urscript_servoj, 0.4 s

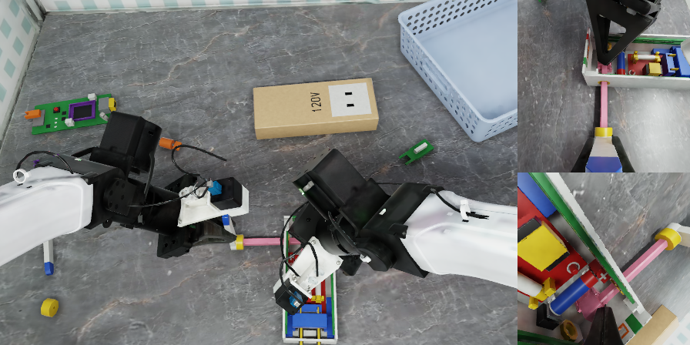R joints 50 102 55 -15 -4 -99, 251 6 37, 25 40 -88, 44 76 47, 0. L joints -15 89 43 -27 41 67, 247 125 67, 4 -69 -72, -100 -6 0, 16. Camera -1 5 713, 47 11 -88, 6 -99 -9
servoj([0.8745, 1.7751, 0.9593, -0.2604, -0.0697, -1.7290]) # right
rq_move(255) # right
servoj([-0.2694, 1.5545, 0.7434, -0.4759, 0.7115, 1.1654]) # left
rq_move(211) # left

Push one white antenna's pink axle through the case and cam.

servoj([0.8774, 1.7759, 0.9643, -0.2583, -0.0844, -1.7323]) # right
servoj([-0.2931, 1.6298, 0.7639, -0.4056, 0.7799, 1.1643]) # left
rq_move(229) # left
